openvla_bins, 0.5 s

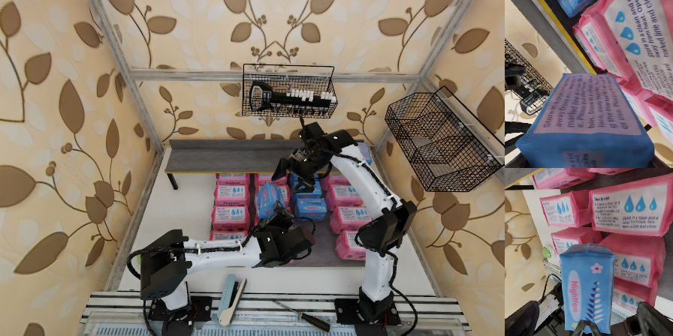R 111 56 776, -60 55 59, 80 48 37, 92. L 65 141 767, -6 -54 84, -58 70 42, 71. Camera 882, 0 -64 -77

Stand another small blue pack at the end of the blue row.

128 128 128 129 129 128 255 129 128 128 128 128 128 84
